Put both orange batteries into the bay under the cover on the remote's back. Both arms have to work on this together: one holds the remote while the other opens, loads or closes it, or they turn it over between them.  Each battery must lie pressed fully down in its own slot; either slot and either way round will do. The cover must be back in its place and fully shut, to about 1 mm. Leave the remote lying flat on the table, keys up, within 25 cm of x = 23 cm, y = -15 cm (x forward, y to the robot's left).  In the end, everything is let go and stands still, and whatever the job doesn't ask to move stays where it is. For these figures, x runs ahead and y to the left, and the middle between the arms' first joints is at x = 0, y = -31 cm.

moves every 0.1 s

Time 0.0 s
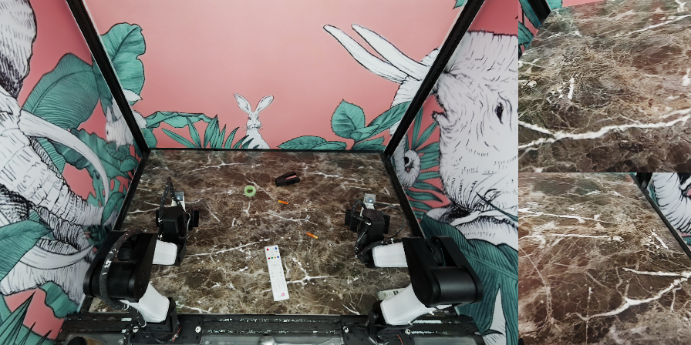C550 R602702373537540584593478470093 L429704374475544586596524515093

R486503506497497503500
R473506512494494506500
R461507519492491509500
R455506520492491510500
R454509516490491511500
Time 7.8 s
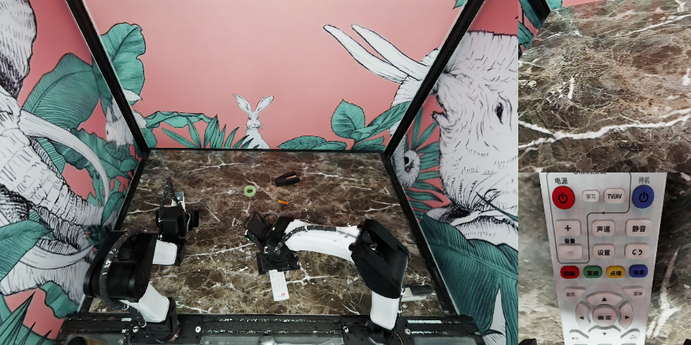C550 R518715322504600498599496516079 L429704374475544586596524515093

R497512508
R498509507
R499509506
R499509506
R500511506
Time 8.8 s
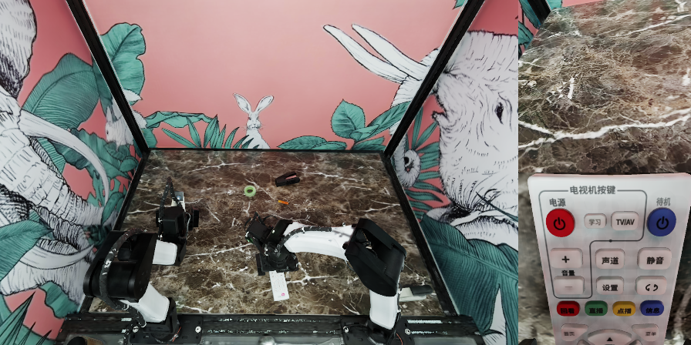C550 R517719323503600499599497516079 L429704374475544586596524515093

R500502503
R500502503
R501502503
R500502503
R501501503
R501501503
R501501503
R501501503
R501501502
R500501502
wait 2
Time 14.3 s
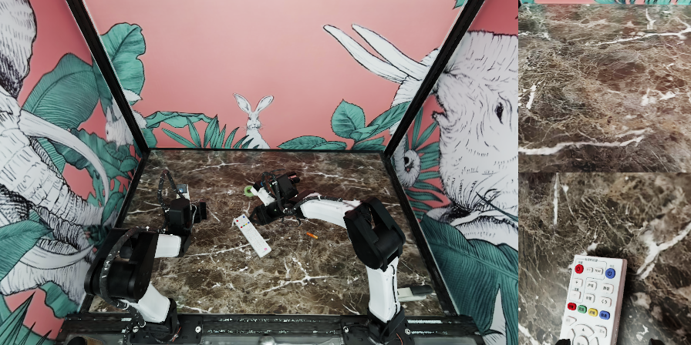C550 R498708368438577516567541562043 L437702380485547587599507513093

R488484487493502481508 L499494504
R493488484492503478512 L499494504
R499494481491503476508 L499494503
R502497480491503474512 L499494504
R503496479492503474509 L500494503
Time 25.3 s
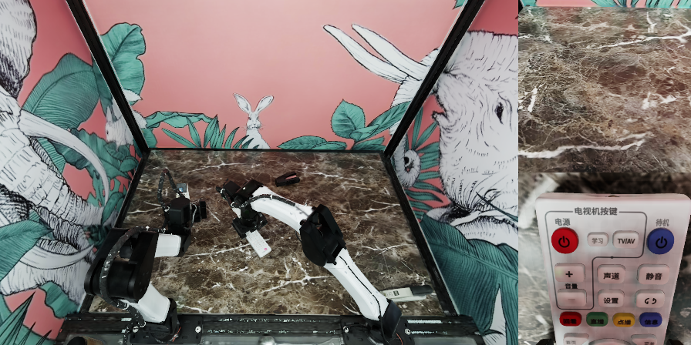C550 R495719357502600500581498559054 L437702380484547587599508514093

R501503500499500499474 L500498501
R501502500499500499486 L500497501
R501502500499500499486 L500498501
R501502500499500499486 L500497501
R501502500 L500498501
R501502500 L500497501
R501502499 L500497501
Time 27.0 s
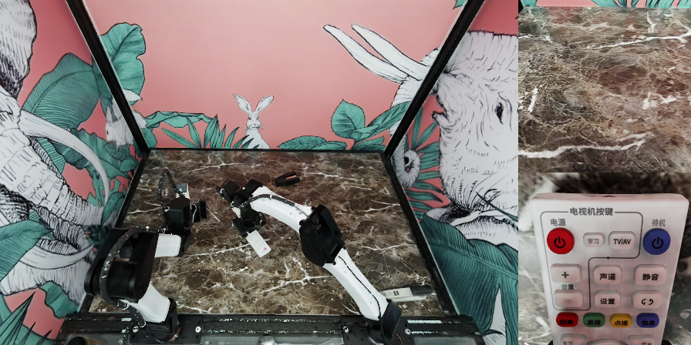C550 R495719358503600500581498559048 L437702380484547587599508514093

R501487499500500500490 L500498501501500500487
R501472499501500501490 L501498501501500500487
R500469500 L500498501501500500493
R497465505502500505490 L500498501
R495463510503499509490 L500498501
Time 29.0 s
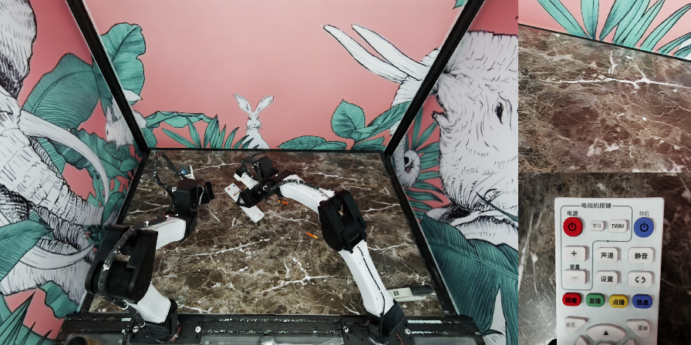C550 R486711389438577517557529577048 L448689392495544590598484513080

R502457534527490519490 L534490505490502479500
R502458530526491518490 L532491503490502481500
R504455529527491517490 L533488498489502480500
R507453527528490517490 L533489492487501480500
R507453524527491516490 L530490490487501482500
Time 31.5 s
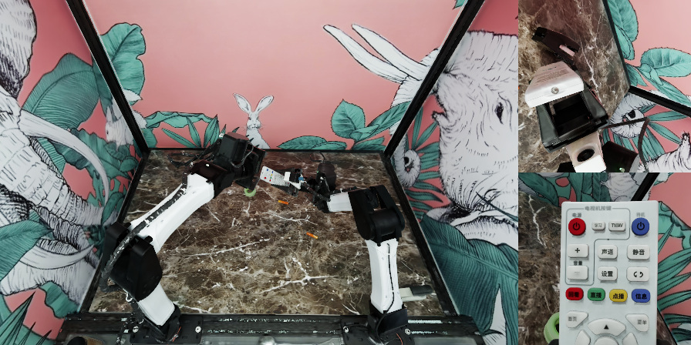C550 R517688398404504529522447582048 L507654383554558561527420553080

R516455483531494504490 L518516480482500493500
R515458486527496503490 L515515483484501494500
R511463488523497503490 L511518486487501497500
R508467489520498503490 L507520489489501498500
R507471491518498503490 L506522489491502499500
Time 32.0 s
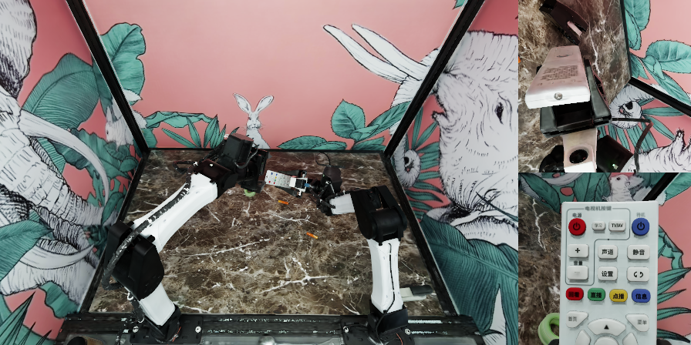C550 R519686395403499526521437575048 L510655381557560556521423561080

R507474492517498503490 L506524489492502500500
R508479493516499502490 L506527490492502500500
R508483494514499502490 L506526490492502500500
R508485495512500501490 L505522491493502500500
R507485496511500501490 L505519492494503501500
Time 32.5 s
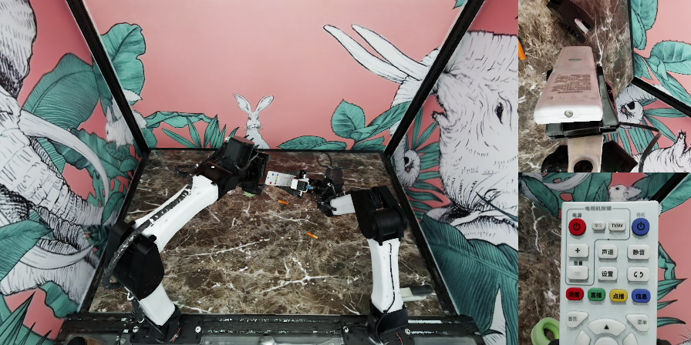C550 R520684394403496524520432570048 L511658380557560555519424563080

R507487496510500501490 L505518492494503501500
R506486496509500501490 L505518492494503501500
R506486496509500501490 L504518492494503501500
R506487497509500501490 L504518492494503501500
R506486497509500501490 L504519492494503501500
R506486497509500501490 L504519492494503501500
R506486497509500501490 L504519492494502501500
R506486497509500501490 L504519492494502502500
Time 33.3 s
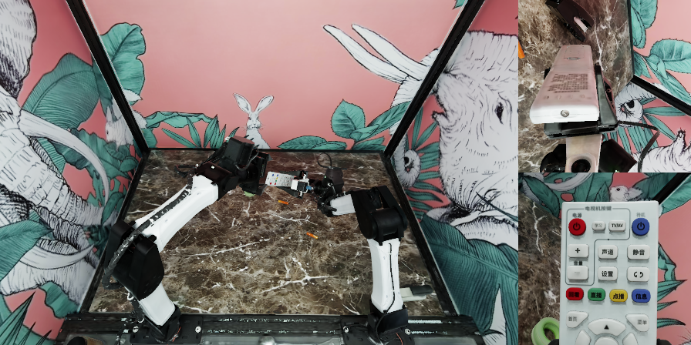C550 R520684393403496524520431570048 L511657380558560555519424562080

R506486497509500501490 L504519492494502502500
R506487497508500501490 L503519492494502502500
R504488497506500501490 L503519493494502502500
R501489498505500501490 L503519493494502502500
R500489498504500501490 L502519493494502502500
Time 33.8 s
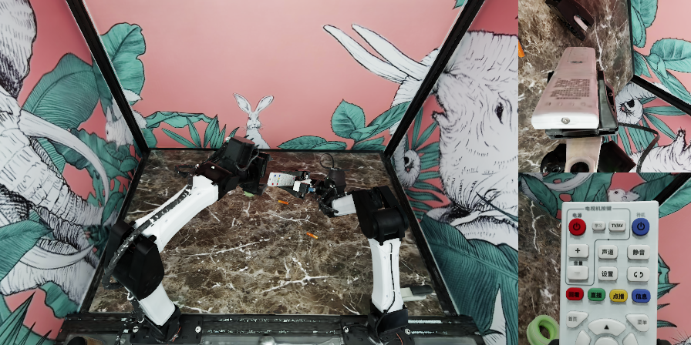C550 R522683393403494524520428566048 L511657380558560555519424562080

R500490499503500501490 L502519493494502502500
R500490499 L503519493494502502500
R500491499 L503519493494502502500
R500491499 L502519493494502502500
R500491499 L502519493494502502500
R500491499 L502519493494502502500
R500491499 L503519493494502502500
R500491499 L503519493494502502500
R500492499 L502518493495502502500
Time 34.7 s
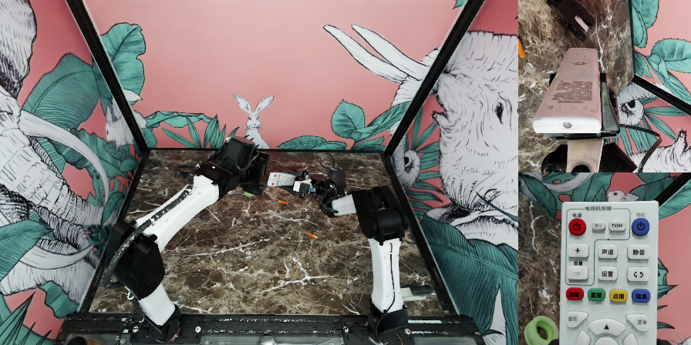C550 R522682393403494524520427566048 L511658380558560555519425563080

R500492499 L502517492495502502500
R500492499 L502516493495502501500
R500492499 L502514493495502501500
R500493499 L502514493496502501500
R500493500 L502514493496502501500
R500493500 L502513494496502501500
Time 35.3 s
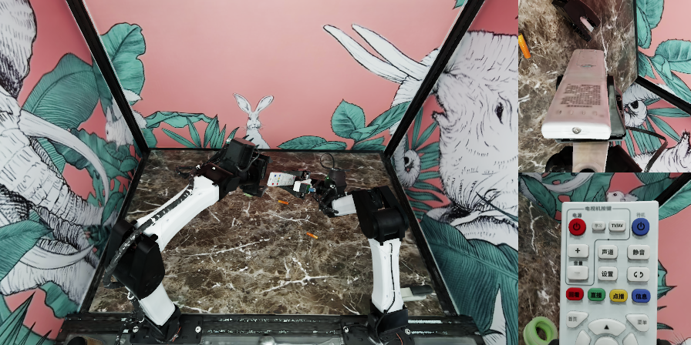C550 R522682393403494524521427565048 L511660380558561554520425564080

R500493500 L502511494496502501500
R500493500 L503510494496502501500
R500494500 L503510494496502501500
R500494500 L503510494496502501500
R500496500 L502510494496502501500
R500497500 L503510494496502501500
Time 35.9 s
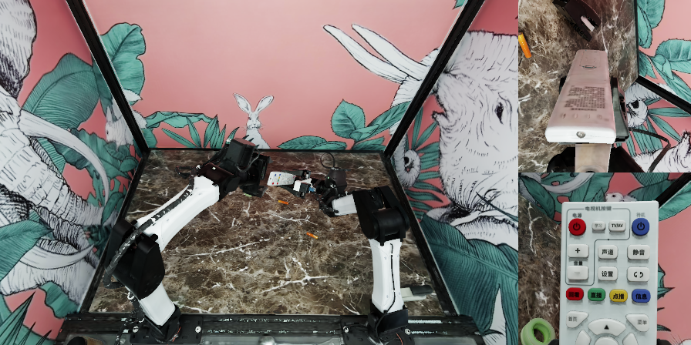C550 R522681393403493524521426565048 L511660379558561553520426564080

R499498500 L502510495496502501500
R500498500 L502510495496501501500
R500498500 L501509495497501501500
R500498500 L501509495497501501500
R500498500 L501509495497501501500
R500498500 L501508496497501501500
R499498500 L500507497497501501500
R500498500 L500507497
L500507497
L500507497
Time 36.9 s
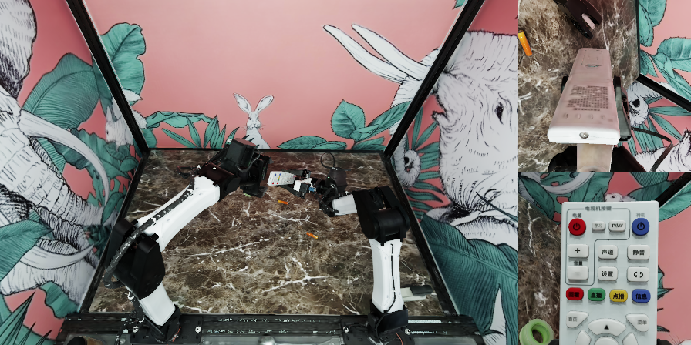C550 R522681393403493523521426564048 L512660379559562553520426564080

L500507497
L500506497
L499504498
L499503498
hold
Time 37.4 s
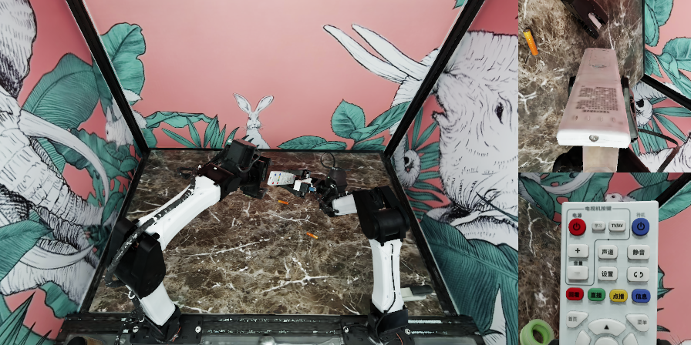C550 R522681393403493523521427565048 L512662379558563551521427565080

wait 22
L500501499
L501505497500501499500
L501506496
L502500497
L503491501504501497500
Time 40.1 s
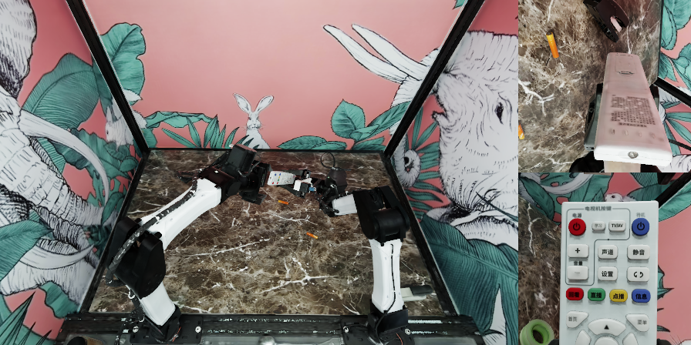C550 R522680393403493523521427565048 L511667377557567548523431569080

L504485502505501496500
L504485502505501496500
L503486502505501497500
L502486502505500497500
L502486502505500497500
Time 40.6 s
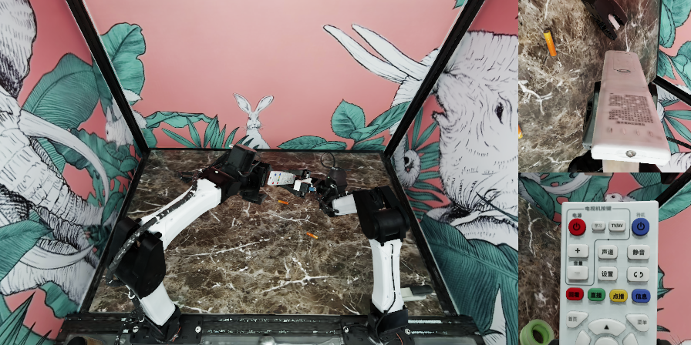C550 R522680393403493523521427565048 L511667377558566548523431568080

L502486502504500497500
L502485502505500497500
L502485502505500497500
L502485502505500497500
L502485502505500497500
L502485502505500497500
L502486502504500498500
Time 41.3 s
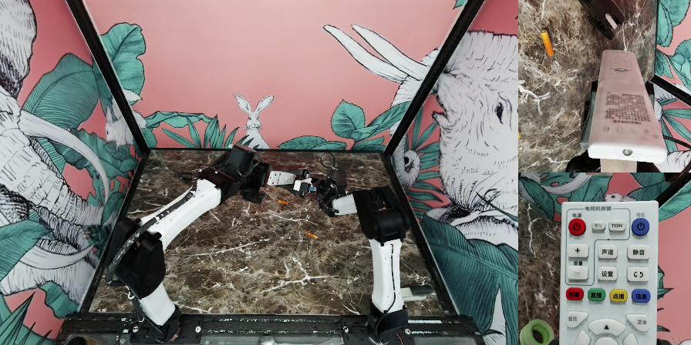C550 R522680393403493523521427565048 L511666377558565548523430567080

L502488501503500498500
L502489501503500498500
L502489501503500498500
L502489501503500498500
L502489501503500498500
L502489501503500498500
L502489501503500498500
L501490501503500499500
L501493501
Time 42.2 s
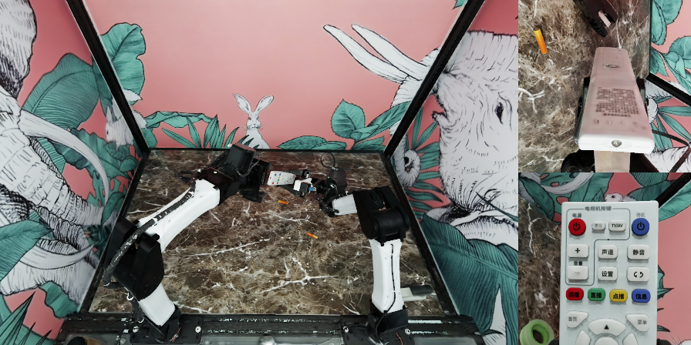C550 R522680393403493523521427565048 L512664377559563550522428566080

L501496501
L501498501
L501498501
L501498501
L501498501
L501498501
L501498501
L501498502
L500498502
L500498502
L500498502
L500501507499507495500
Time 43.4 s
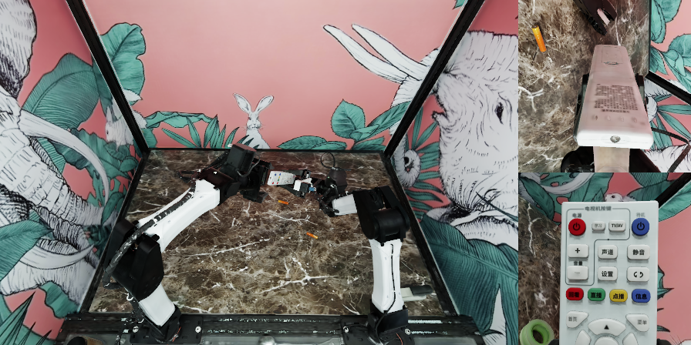C550 R522680393403493523521427565048 L512664376560563549522428566080

L499505512498513491500
L500508516497519487500
L500515519496522486500
L506518515496526486500
L510516511496527485500
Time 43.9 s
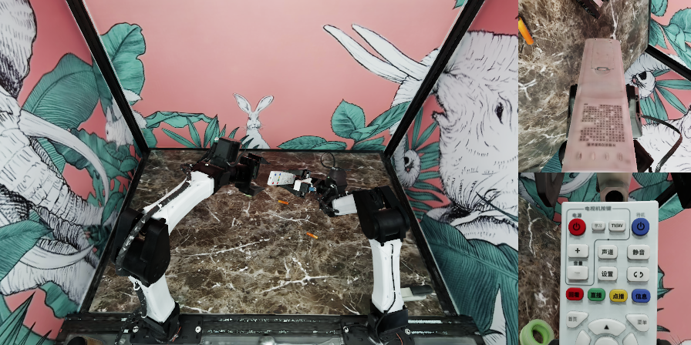C550 R522680393403493523521427565048 L510667384576555535523427564080

L513511506498523487500
L515509503499518490500
L516509500499512493495
L515509500499508496495
L513511500498506497500
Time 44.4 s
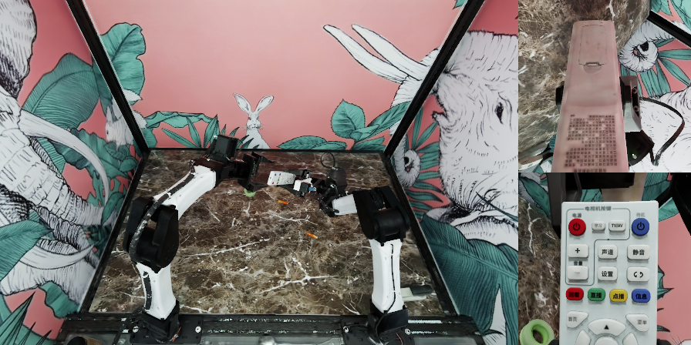C550 R522680393403493523521427565048 L513668386585547524524424561076

L513513500498504498500
L512514501497503499500
L512515502497503499500
L510516502496502500500
L507515503496501500500
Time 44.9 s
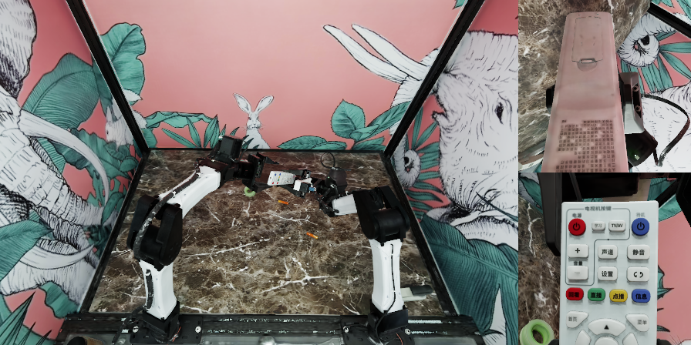C550 R522680393403493524521427565048 L517669386586546522525423559076

L504513502496501500500
L502512503496501500500
L502512503496501500500
L502513502496501500500
L502514501496501500500
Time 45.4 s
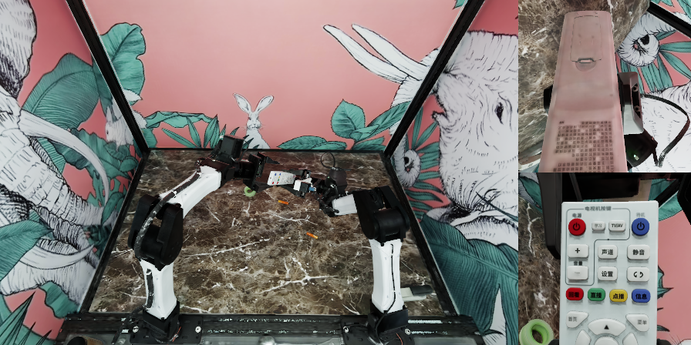C550 R522680393403493524521427565048 L517669387586545522525423559076

L501513501496501500500
L501513501496501500500
L501513501496501500500
L501513501496501500500
L502513501496501500500
L501512501496501500500
L501508500497501500500
L501504500
L500503500
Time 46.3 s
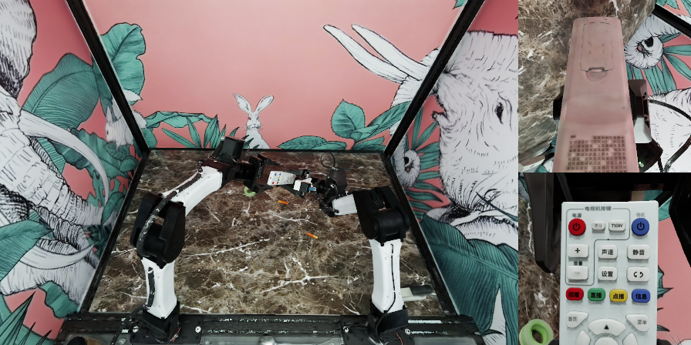C550 R522680393403493524521427565048 L518671387586546521526425560075

L500503499
L500502499
L500502500
L501503499
L500502500
L500502500
L501502499
L500503499
L500503499498501499460
L500503499498501499460
L501502500498501499478
R499503498 L500500500499500499486
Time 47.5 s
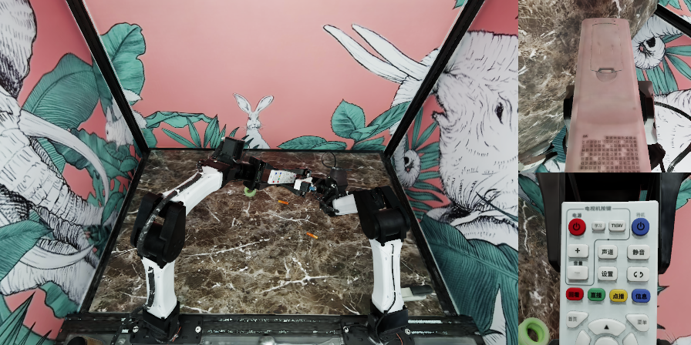C550 R522680393404493525522426564048 L518672387586547521526425561048

R499503498 L501500500499501499486
R499502499 L501500500499501499486
R499502499499499500514
R499502499499499500510
R500503499499499500507
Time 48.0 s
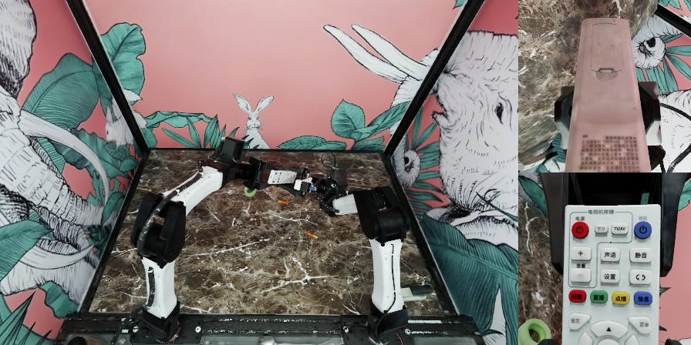C550 R522680393403493524521426564058 L518672387586547521526425561048

R500502500
R500502500
R500502500 L500498500
R500502501 L499498500
R499502501499500500522
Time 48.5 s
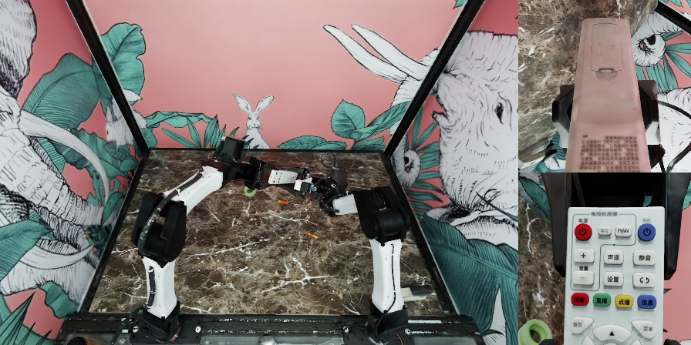C550 R522680393403493524521426564062 L518672387587546520526425561048

R500502501499500500522
R500502501499500500513
R500502501
R499502501
R500502501
R515503498
R529504494
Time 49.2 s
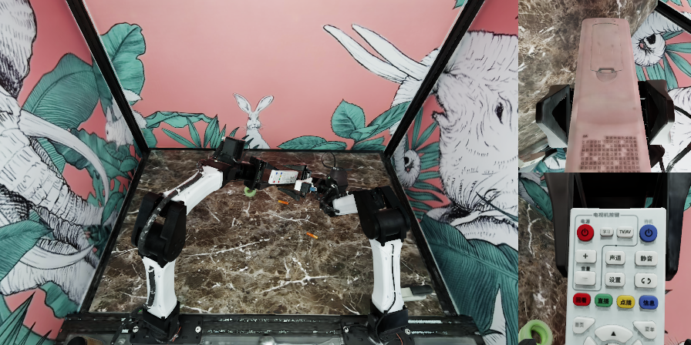C550 R523680392403493523521426564079 L518672387587546519526425561048

R541505491
R535502492
R533494499497503501500
R532490504493506501500
R524491504493505501500
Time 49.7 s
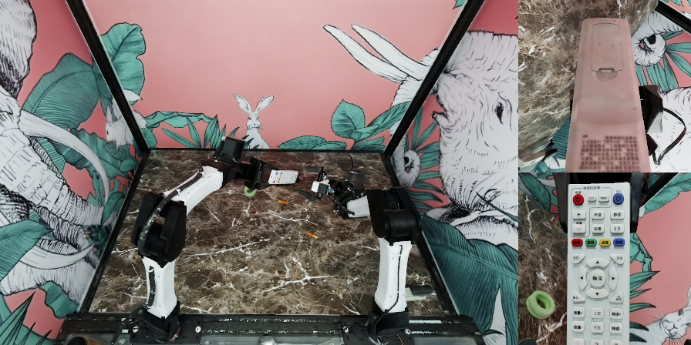C550 R538679392404493528524427564079 L518672387587546519526426561048

R525492512489508501500 L508510493504500505490
R523496517484511502500 L517520485508501509490
R521499519482512502500 L519525483510501511490
R525497522481515502500 L521529477513502513490
R530497524479517502500 L518526480517502514490
